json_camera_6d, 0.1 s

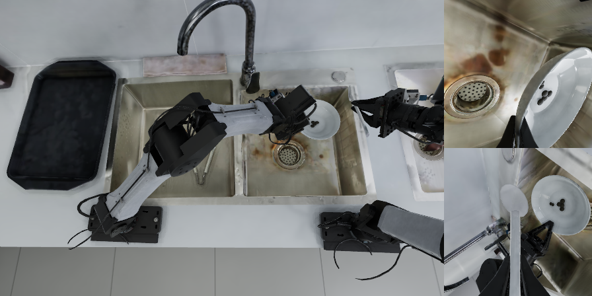R 344 -108 635, -54 -35 77, 20 83 52, 13. L 242 -67 795, 56 7 83, 75 -45 -47, 6. Camera 710, -6 -29 -96
{"right": {"position": [0.344, -0.108, 0.635], "rotation": [0.817, -0.438, 0.376, 0.205, 0.828, 0.522], "gripper": 0.013}, "left": {"position": [0.242, -0.067, 0.795], "rotation": [-0.341, -0.889, 0.306, 0.755, -0.453, -0.474], "gripper": 0.006}}

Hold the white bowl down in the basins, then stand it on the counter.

{"right": {"position": [0.333, -0.108, 0.626], "rotation": [0.808, -0.461, 0.367, 0.233, 0.821, 0.521], "gripper": 0.000}, "left": {"position": [0.236, -0.055, 0.742], "rotation": [-0.315, -0.902, 0.296, 0.736, -0.429, -0.524], "gripper": 0.000}}
